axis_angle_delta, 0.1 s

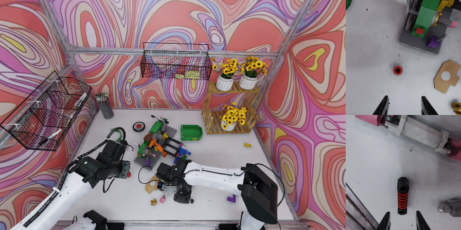R 132 -55 55, -3 -13 -99, 98 -20 -1, 29. L 219 222 151, 45 -9 -89, -17 -99 2, 37. Camera -90 15 818, 70 -1 -72, 0 -100 2

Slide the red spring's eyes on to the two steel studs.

right position: -0.3 -0.3 0.0; rotation: -0.99 0.03 0.13 1.9; gripper: 3.0
left position: 0.0 0.0 0.0; gripper: 3.8
